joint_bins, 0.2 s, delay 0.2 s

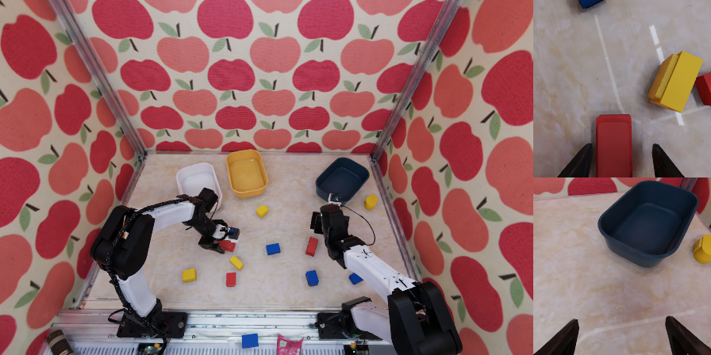R joints 17 68 29 0 21 16, 332 -267 113, 79 -14 -60, -17 -99 1, 80. L joints -22 105 61 -44 29 83, 257 112 32, -17 -47 -87, -96 28 4, 55. Camera -115 -41 894, 63 0 -78, 0 -100 1

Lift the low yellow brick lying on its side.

149 137 145 98 136 163 216 134 126 132 118 127 129 151
